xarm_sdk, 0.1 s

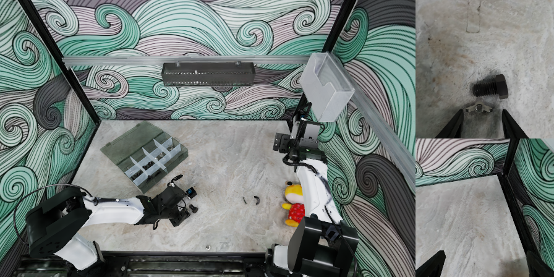R 400 -400 245, 76 -15 -64, -20 -98 0, 92. L 210 21 22, 32 -42 -85, -79 -61 0, 44. Camera -109 -85 866, 64 1 -76, 1 -100 -1
right.set_servo_cartesian([399.9, -399.6, 244.7, -179.6, -50.5, -11.6])
right.set_gripper_position(850)
left.set_servo_cartesian([209.9, 21.0, 21.6, 179.7, -31.8, -51.9])
left.set_gripper_position(412)

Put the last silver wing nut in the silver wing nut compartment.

right.set_servo_cartesian([399.9, -399.5, 244.7, -179.7, -50.5, -11.6])
left.set_servo_cartesian([212.9, 21.0, 18.0, 180.2, -31.5, -51.6])
left.set_gripper_position(413)
